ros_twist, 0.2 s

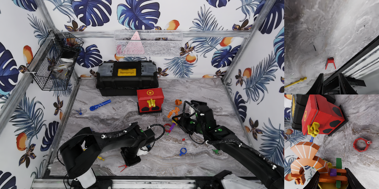R 286 -118 177, 57 56 -60, -20 -61 -77, 40. L 114 133 56, -17 23 -96, -88 -48 4, 28. Camera -122 54 900, 63 1 -78, 1 -100 0

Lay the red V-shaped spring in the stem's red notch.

right_twist: {linear: {x: 0.000, y: 0.000, z: 0.000}, angular: {x: 0.00, y: 0.00, z: 0.00}}
right_gripper: {position: 0.000}
left_twist: {linear: {x: -0.005, y: 0.010, z: -0.058}, angular: {x: 0.15, y: 0.04, z: 0.00}}
left_gripper: {position: 0.029}
